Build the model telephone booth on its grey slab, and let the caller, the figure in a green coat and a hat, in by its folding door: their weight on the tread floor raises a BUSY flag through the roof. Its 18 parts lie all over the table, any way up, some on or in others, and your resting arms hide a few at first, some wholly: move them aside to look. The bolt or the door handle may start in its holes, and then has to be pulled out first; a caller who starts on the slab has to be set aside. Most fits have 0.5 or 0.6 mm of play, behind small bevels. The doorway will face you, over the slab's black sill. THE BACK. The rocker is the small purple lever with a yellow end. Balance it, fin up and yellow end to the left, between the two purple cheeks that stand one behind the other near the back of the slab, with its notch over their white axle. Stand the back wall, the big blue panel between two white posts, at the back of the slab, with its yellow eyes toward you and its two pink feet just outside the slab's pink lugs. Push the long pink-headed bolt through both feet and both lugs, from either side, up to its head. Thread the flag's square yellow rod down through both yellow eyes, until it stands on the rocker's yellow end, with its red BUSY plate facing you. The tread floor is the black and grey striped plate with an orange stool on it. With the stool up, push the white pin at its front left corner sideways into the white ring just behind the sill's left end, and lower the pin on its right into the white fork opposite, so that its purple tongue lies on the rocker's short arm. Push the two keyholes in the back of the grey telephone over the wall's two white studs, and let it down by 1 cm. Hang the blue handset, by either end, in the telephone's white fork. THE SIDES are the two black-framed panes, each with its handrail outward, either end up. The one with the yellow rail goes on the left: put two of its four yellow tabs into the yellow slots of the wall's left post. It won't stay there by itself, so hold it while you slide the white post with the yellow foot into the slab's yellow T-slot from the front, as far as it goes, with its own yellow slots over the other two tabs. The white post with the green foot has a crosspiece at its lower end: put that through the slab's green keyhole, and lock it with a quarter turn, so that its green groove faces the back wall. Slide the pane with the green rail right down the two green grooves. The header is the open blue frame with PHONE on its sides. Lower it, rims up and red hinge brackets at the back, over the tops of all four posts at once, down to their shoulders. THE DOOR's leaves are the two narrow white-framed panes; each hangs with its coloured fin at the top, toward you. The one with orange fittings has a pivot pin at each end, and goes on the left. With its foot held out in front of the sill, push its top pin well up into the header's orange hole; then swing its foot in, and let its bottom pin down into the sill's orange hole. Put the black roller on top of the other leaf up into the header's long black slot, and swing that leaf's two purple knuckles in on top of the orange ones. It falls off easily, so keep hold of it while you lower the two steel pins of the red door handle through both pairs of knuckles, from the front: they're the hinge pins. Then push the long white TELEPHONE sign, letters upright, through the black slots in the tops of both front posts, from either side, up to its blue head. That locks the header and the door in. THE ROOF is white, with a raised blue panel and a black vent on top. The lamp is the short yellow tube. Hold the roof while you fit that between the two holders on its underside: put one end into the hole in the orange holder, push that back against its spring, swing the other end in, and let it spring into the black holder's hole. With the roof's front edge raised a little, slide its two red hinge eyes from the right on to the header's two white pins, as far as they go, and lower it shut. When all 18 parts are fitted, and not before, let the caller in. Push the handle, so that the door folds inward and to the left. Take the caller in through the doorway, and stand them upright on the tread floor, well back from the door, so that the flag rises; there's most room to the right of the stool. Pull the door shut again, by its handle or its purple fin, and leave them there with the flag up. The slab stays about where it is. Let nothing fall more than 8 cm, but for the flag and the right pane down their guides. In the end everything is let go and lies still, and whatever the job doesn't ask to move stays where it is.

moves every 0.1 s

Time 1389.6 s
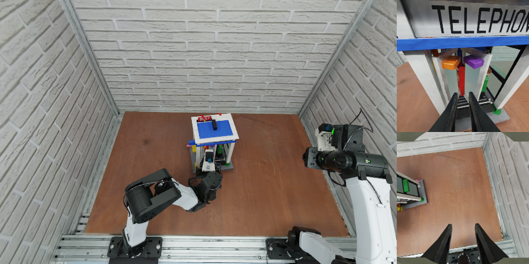C551 R606652347507583556599500487040 L514689371501511599600500499018

hold
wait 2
L499500503
L499500506
L499500506
L500501507501501500500
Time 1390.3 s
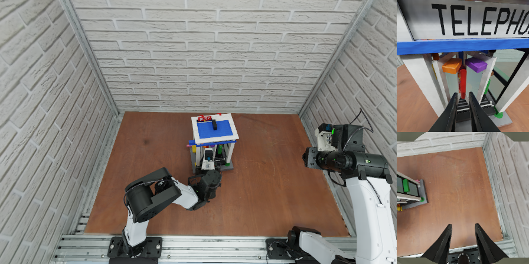C551 R606652347507583556599500487040 L514688372500510599600500500018

L500501507
L500501506
L501500506
L502499506
L502500507
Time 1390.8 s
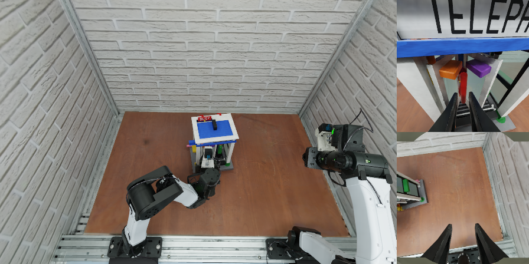C551 R606652347507583556599500487040 L514689375501510600600500499018

L501501507
L501501507
L501501506
L501501504
L501501502
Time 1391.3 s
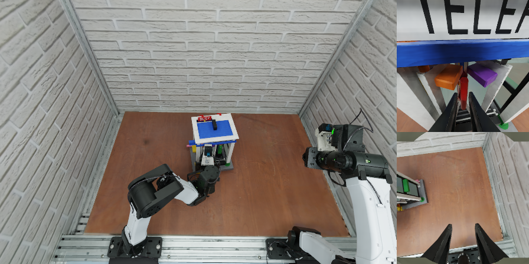C551 R606652347507583556599500487040 L513689378501510600600500499018

hold
hold
hold
hold
L500501500500500500483
L500501500500500500483
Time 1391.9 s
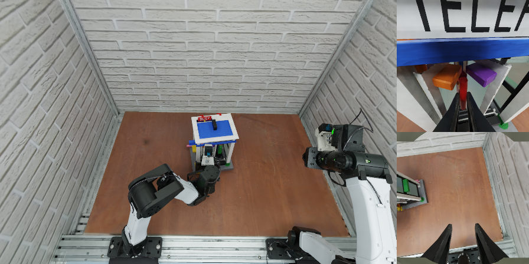C551 R606652347507583556599500487040 L514689378501510600600500499011

L500501500500500500491
L500501500500500500491
L500500500500500500491
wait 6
L501502500
L501503499
L502504499
L503505498
L505505498
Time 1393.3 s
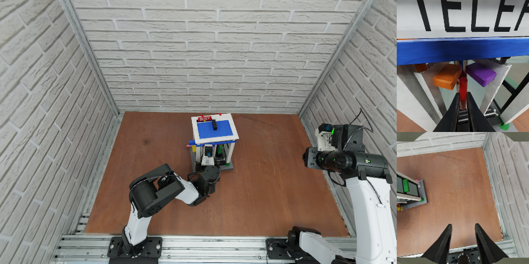C551 R606652347507583556599500487040 L514689378500509600600500499011

L506505497
L507505496
L508505495
L508505495
L509505495
